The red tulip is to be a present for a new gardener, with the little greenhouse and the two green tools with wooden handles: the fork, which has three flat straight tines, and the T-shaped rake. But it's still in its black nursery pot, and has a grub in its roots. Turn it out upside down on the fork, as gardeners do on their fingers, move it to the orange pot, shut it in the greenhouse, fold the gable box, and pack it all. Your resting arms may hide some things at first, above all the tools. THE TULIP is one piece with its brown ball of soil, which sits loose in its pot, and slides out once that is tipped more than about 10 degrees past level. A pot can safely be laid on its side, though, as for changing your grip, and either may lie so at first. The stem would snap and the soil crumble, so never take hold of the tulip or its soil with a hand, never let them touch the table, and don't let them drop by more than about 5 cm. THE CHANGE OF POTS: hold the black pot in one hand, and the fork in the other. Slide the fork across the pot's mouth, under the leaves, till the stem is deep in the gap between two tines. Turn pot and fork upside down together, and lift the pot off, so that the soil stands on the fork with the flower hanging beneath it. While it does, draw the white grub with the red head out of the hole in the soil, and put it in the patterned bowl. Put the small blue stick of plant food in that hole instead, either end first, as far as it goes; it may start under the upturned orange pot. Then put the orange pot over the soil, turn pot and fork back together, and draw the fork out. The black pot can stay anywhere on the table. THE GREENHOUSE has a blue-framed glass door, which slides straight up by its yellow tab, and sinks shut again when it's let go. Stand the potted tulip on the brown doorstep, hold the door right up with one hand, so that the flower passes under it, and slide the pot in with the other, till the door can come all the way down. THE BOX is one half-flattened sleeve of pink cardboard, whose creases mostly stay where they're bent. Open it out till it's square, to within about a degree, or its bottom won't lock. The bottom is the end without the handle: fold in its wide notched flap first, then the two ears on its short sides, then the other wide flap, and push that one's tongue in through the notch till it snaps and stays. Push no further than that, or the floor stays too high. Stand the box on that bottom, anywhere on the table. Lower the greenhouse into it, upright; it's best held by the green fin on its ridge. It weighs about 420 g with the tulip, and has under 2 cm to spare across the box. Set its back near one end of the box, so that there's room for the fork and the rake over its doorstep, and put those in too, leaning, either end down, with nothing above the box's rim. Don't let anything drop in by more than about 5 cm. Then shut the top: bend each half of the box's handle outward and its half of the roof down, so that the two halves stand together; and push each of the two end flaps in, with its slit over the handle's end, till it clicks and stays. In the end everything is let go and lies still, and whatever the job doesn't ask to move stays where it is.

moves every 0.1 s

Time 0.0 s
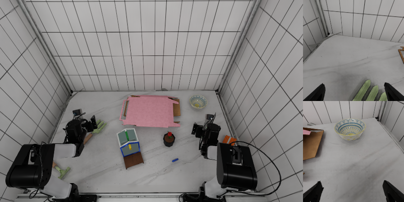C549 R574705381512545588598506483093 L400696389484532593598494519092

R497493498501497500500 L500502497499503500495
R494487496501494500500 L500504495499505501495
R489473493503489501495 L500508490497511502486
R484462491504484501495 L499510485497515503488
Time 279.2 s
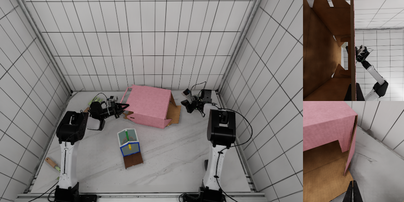C549 R549706425440552560568494573000 L461695411594499535499400499003

R498499499
R498499499
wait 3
R498504504498500500500
R497508509496501500500 L500501500
R494514520495502499500 L500500500
R493520528493503499500 L500499500
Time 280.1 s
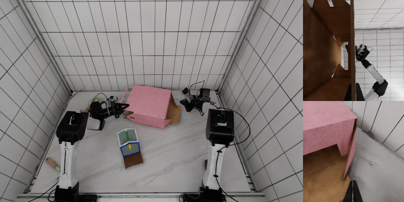C549 R546707428439552559567495574000 L461695411594499535499400499003

R491524527492504498500
R491526523491505497500 L500498500
R489517509493505497500
R487508499496505497500
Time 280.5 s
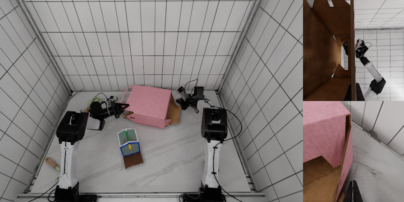C549 R541712434439556557567498574000 L461695411594499535499400500003

R484504492497504497500
R481500491499504498500
R481490499502504498500
R479484504504504498500
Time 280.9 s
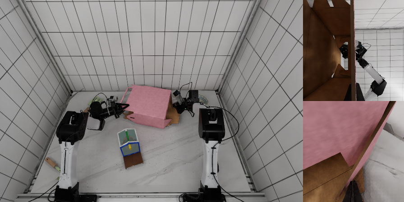C549 R535718430441559554569502573000 L461695411594499535499400500003

R482481506504503499500
R485479505505502499500
R500476498505501500500
R512473491506500501500 L500498500
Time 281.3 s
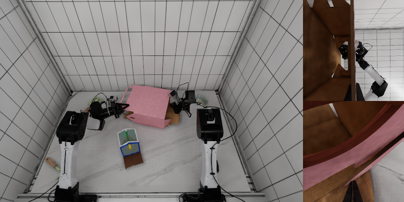C549 R531718429441560555569502572000 L461695411594499535499400500003

R520472484506500501500
R525471481507500501500
R530473481507500501500
R530474480508500500500
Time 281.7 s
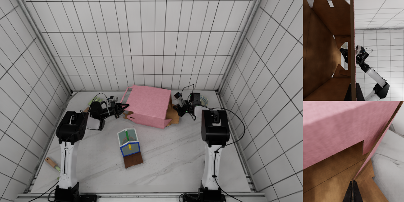C549 R537714421440558556570503572000 L461695411594499535499400500003

R526477479507499499500
R521479477506499499500
R518482477505501497500
R516485477504502495500
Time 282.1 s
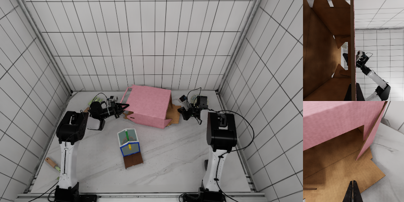C549 R542711412441557556570503571000 L461695411594499535499400500003

R513487485504502495500
R512489489503502495500
R512492490502503495500
R512495488501503495500
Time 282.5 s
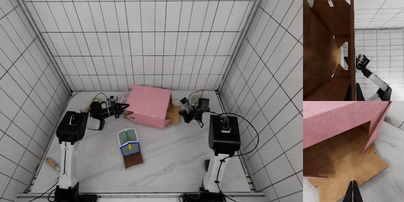C549 R543710406441558556570503571000 L461695411594499535499400500003

R512494490501503495500
R512493493502503495500
R512494494501503495500
R512496494501503496500
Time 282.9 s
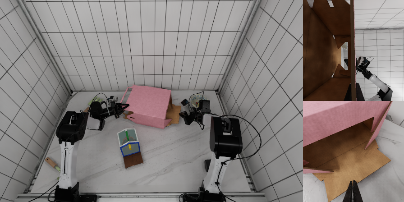C549 R543709403442559556571502570000 L461695411594499535499400500003

R509495500501502496500
R507495503502502496500
R505494506503501496500
R506494506503502496500
R508494506503502497500
R508494506503502497500
R508494506503502497500
R508494506502502497500
R508494506502502497500
R507494506502502497500
R506494505502501497500
R506494505502501497500
R506494505502501497500
R505494505502501497500
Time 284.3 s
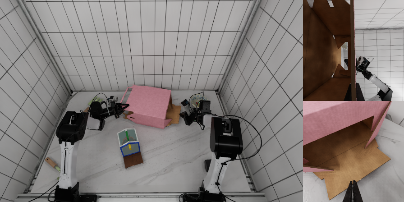C549 R544709402443559557571502570000 L461695411594499535499400500003

R505494505502501497500
R504495505502501497500
R504495504502501498500
R504495504
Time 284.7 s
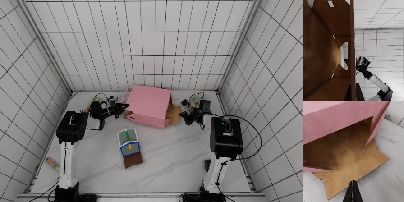C549 R544709403443559557571501570000 L461695411594499535499400500003

R504495504
R504495504
R504495504
R504495504
R503495504
R503495504
R503495503
R503495503
R503495503
R499495499501501498500
R494495495501502498500
R488497488500503497500
R483502481498504496500
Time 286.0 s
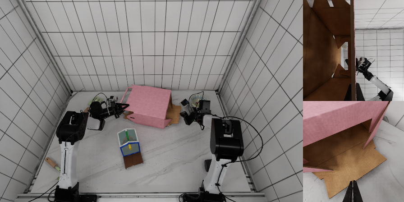C549 R543708401446560559572498569000 L461695411594499535499400500003

R478508477497505496500
R478510476496506496500
R479511480497507497500
R479510485497507497500
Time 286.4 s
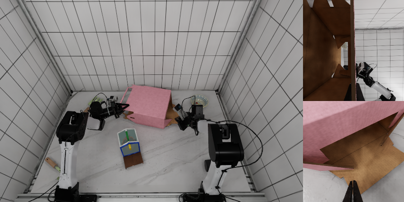C549 R535711393450565557573497568000 L461695411594499535499400500003

R478508499499506498500
R477507510500506499500
R478506516500505500500
R479507519499505501500
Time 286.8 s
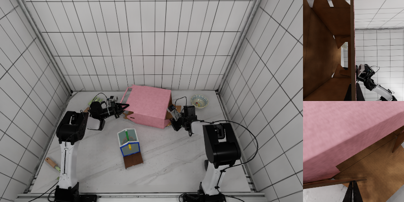C549 R527711395452566558574495567000 L461695411594499535499400500003

R482506518499504501500
R483504515500504501500
R493500507502501503500
R503497500503499505500
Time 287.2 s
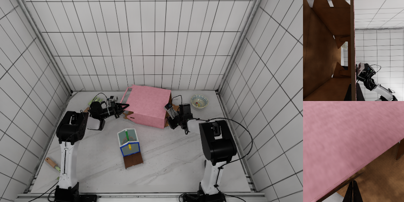C549 R523712398453566559575495566000 L461695411594499535499400500003

R516493497505497507500
R523491494506495508500
R530487492508493508500 L500498500
R528484492510491508500
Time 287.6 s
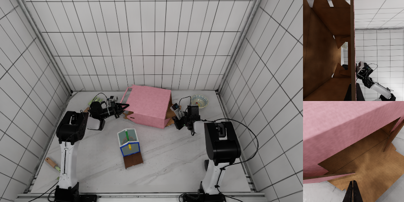C549 R533711397449561561575498566000 L461695411594499535499400500003

R525491490510489509500
R523501488508488509500
R523504490509487510500
R522505492509486510500
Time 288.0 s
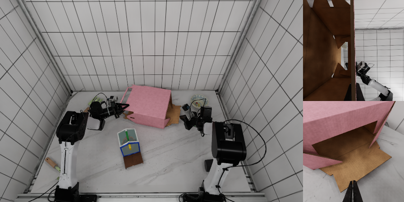C549 R544708396441550563572496569000 L461695411594499535499400500003

R511507492506488508500
R507508494506488507500
R506506498507489506500
R504506499506491505500
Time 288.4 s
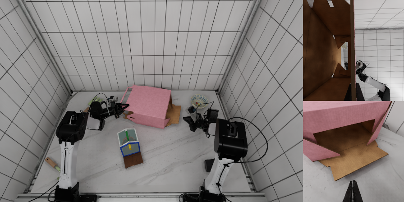C549 R549710395434544561567496575000 L461695411594499535499400500003

R504510499504493505500
R501511499504494504500
R499513499503494504500
R499514499501496503500
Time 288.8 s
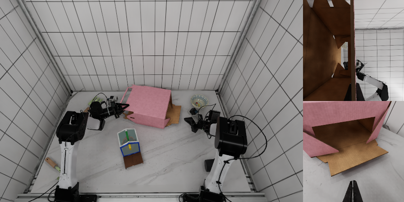C549 R551713395431540560564495577000 L461695411594499535499400500003

R500512498501496503500
R498510497500497503500
R496510495499497503500
R494510492497498503500
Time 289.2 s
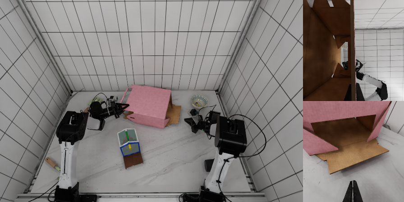C549 R551714395430539560563495577000 L461695411594499535499400500003

R494510492497498503500
R495510492497498503500
R495511492497498503500
R495511492496498503500
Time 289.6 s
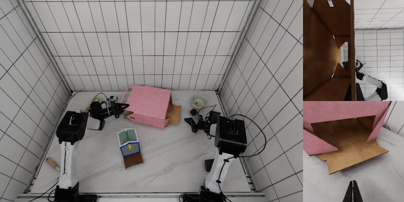C549 R551714396430539560563494577000 L461695411594499535499400500003

R495511491496498503500
R496511491496498503500
R496511491496498503500
R496511491496498503500
R495511491496498503500
R495511491496498503500
R495511492496498503500
R496510492496498503500
R496510492496499503500
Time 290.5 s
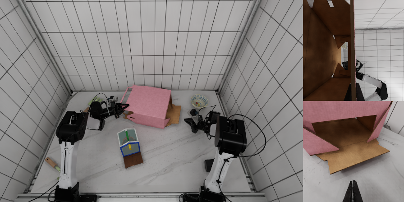C549 R551715395430539560563495578000 L461695411594499535499400500003

R496510493496499502500
R496510493496499502500
R497509493497499502500
R497509493497499502500
R497509493497499502500
R497509494497499502500
R497509494497499502500
R497509494497499502500
R497509494497499502500
R497509494497499502500
R497507494497499502500
R498504496
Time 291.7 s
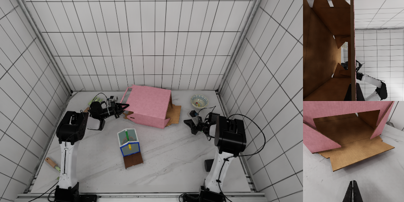C549 R550717394429540558563497578000 L461695411594499535499400500003

R499501498
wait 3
R495506497498500501500 L500498500
R492512495497500501500 L500498500
R490518497497500501500 L500497500
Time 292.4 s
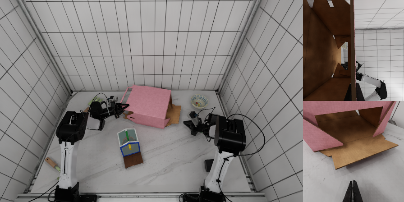C549 R549719392428540557562499578000 L461695411594499535499400500003

R489520501 L500497500
R488511511501501499500 L500497500
R488502519503502499500 L500497500
R487497522504502498500 L500497500
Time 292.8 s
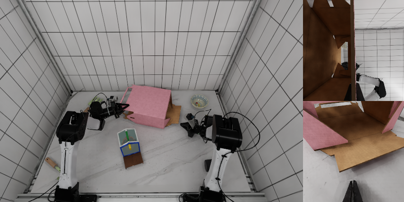C549 R545723393426539555560501580000 L461695411594499535499400500003

R486497523503503498500 L500497500
R487491522501504497500 L500497500
R488485520500504497500 L500497500
R491477518500504495500 L500497500
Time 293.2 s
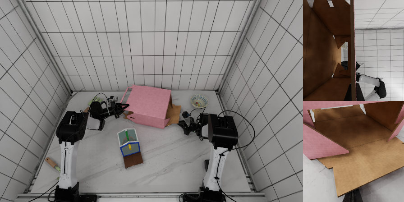C549 R539723396426540554559500580000 L461695411594499535499400500003

R493471515499504493500 L500497500
R492463513499504492500 L500497500
R490458513499504492500 L500497500
R488460512499504492500 L500497500
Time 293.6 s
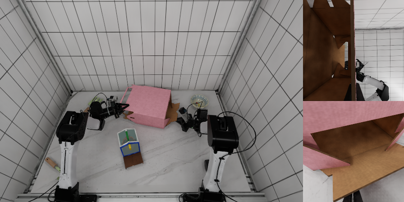C549 R536716398429546554560500580000 L461695411594499535499400500003

R486464511497504493500 L500497500
R481464511498503494500 L503497499
R476463511499502494500 L504497498
R474467511499503494500 L504497498
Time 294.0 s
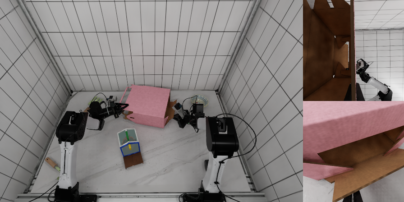C549 R530710400432553552561500579000 L460695411594499535499400500003

R474470511498503494500 L504497498
R474478511498503495500 L504497498
R474484511498503496500 L504497498
R479488509499503497500 L504497498
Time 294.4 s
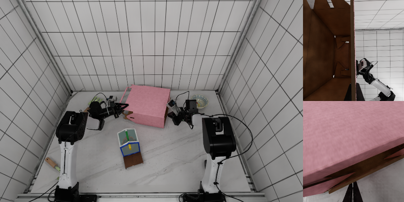C549 R523708401436558550561500579000 L460695411594499535499400500003

R482488510501502499500 L504497498
R484487511503502500500 L504497498
R483486512504501500500 L504497498
R483486513505501501500 L504497498
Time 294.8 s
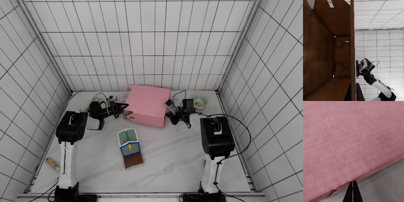C549 R521708402438560550563500578000 L460695411593499535499400500003

R483486512505500501500 L504497498
R481486512505500501500 L504497498
R481486511505499501500 L504497497
R481485510506498502500 L504497497
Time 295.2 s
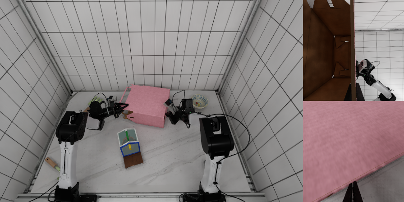C549 R521709403439561551565501576000 L460695412593499536499400500003

R482484509506498502500 L504497497
R482484509506498502500 L504497496
R484485508506497502500 L504497496
R486486506506497502500 L504497496
R485486506506497502500 L504497496
R485486506506497502500 L505497496
R485486506506497502500 L504497496
R485486506506497502500 L504497496
R485486506506497502500 L504497496
R486486506506497502500 L504497496
R487487506505497502500 L505497496
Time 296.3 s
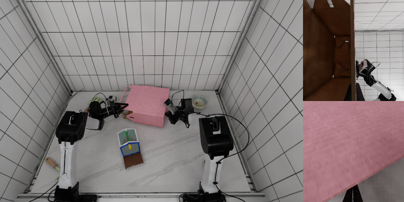C549 R520708403439561552564499576000 L460695412593499537499400500003

R489488505504497502500 L505497496
R491489504503497502500 L506497496
R491489504503497502500 L507497495
R492489504503497502500 L507497495
R492490503503497502500 L507497495
R492490503503497502500 L507497495
R492490503503497502500 L507497495
R492490503503497502500 L507497495
R492490503503497502500 L507497495
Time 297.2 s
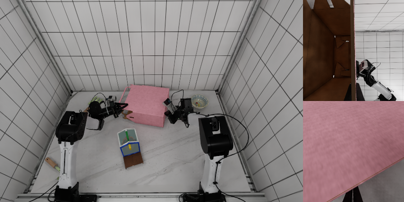C549 R519708404439560552564498577000 L459695412593500537499400501003

R492490503503497502500 L507497495
R493492502502498502500 L508497494
R495494500501498502500 L510496494502502501498
R496495499 L511496493502503501498
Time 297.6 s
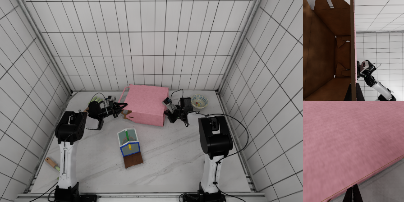C549 R519707405439559553564498577000 L458695412593500538499400501003

R496496499 L511497493502503501498
R496496499 L511496493502503501498
R496496499 L511496493502503501498
R496496499 L511496493502503501498
R496496499 L511496493502503501498
R496496499 L511497493502503501498
R496496499 L511496493502503501498
R496496499 L511496493502503501498
R496496499 L511496493502503501498
R496497499 L512496493502503501498
R497498499 L512496493502503501498
R497498499 L512496493502503501498
R497498499 L513496493502503501498
R497498499 L513496493502503501498
R497499498 L513496493502503501498
R497499498 L513496493502503501498
R497499498 L513496493502503501498
R497499498 L513496492502503501498
R497499498 L513496493502503501498
R498499499 L513496492502503501498
R497499499 L513496493502503501498
R496499499 L513496493502503501498
R493499499 L513496492502503501498
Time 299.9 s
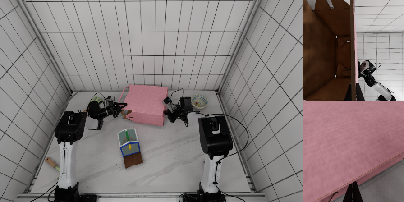C549 R518706405438558553563498577000 L458695413592500538499400501003

R491499500 L513496492502503501498
R491500500 L514496492502503501498
R493502500 L514496492502503501498
R504507501498503499500 L514496492502503501498
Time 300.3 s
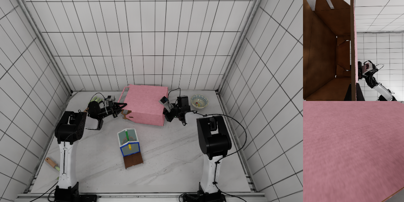C549 R513703405434555551560497580000 L458695413592500538499400501003

R510510501497504498500 L514496492502503501498
R510510501497504498500 L514496492502503501498
R511510501497504498500 L514496492502503501498
R511510501497504498500 L514496492502503501498
R511510501497504498500 L514496492502503501498
R511510501497504498500 L514496492502503501498
R511510501497504498500 L514496492502503501498
R510510501497504498500 L514496492502503501498
R510510501497504498500 L514496492502503501498
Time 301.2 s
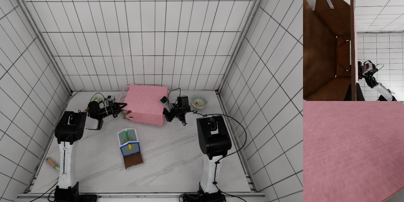C549 R513703405434555551560498580000 L457695413592500538499400501003

R510510501498504497500 L514496492502503501498
R510510501498504497500 L514496492502503501498
R510510501498504497500 L514496492502503501498
R510510501498504497500 L514496492502503501498
R513509499498503497500 L514496492502503501498
R517508498498504498500 L514496492502503501498
R525507495499503498500 L514496492502503501498
R533505492499503499500 L514496492502503501498
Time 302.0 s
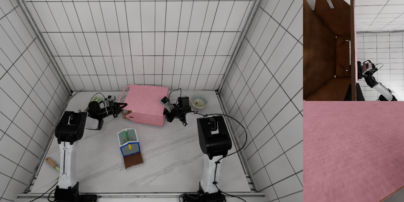C549 R514704404433554550560500580000 L459695412593500537500400500003

R541502489500504499500 L512497493501503500498
R544497487501504498500 L509497494
R548492486503504497500 L505498496
R549490485503503497500 L504498496
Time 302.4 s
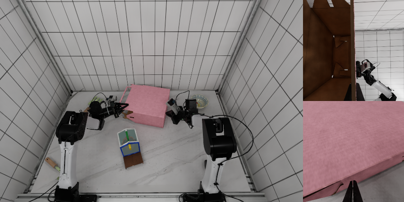C549 R522703401431551551559501580000 L460695412593499536500400499003

R551494483502503496500 L504498496
R551499480500504496500 L504498496
R548503475498504496500 L504498496
R543504474497503496500 L504498496
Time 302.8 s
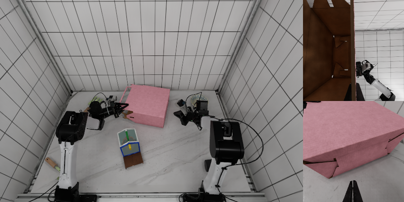C549 R534700397430548553560499580000 L460695412593499536500400499003

R536504477497503496500 L504498496
R531505479497503496500 L504498496
R527506479496503496500 L504498496
R525507480496504496500 L504498496
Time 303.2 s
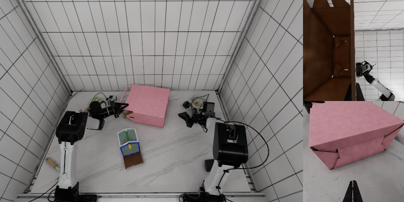C549 R540698393429546553559498581000 L460695412593499536500400499003

R524507482496504495500 L504498496
R523507483496505495500 L504498496
R521508485495505495500 L504498496
R521508485495505496500 L504498496
